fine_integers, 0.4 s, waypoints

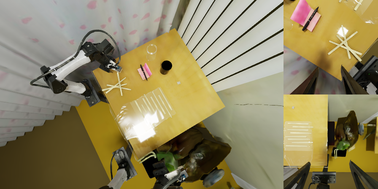R 278 -357 307, 48 0 -88, 1 -100 1, 92. L 275 326 170, 21 -22 -95, -84 -54 -6, 51. Camera 295 -54 1004, 8 14 -99, 87 -49 0
27824,-35677,30654,30355,209,7767,9180,27512,32577,16971,26452,-14603,4480,5100

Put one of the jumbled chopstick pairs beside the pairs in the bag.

27825,-35677,30655,30355,209,7768,9180,27411,30343,9971,19841,-22909,3676,3006
